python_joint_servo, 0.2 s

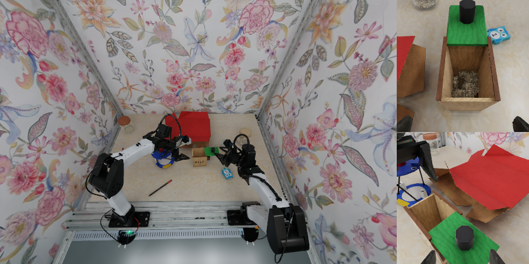R joints 5 61 28 8 -41 -17, 304 -172 173, 63 71 -32, 74 -67 -1, 50. L joints -27 101 72 -26 44 45, 328 7 142, 5 -81 -59, -100 -6 0, 94. Camera -121 -50 881, 63 -1 -78, -2 -100 0
right.servo_j([0.079, 1.070, 0.491, 0.141, -0.713, -0.289])
right.gripper.move(0.050)
left.servo_j([-0.468, 1.768, 1.264, -0.452, 0.774, 0.787])
left.gripper.move(0.094)

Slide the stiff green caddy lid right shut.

left.servo_j([-0.470, 1.767, 1.262, -0.461, 0.793, 0.792])
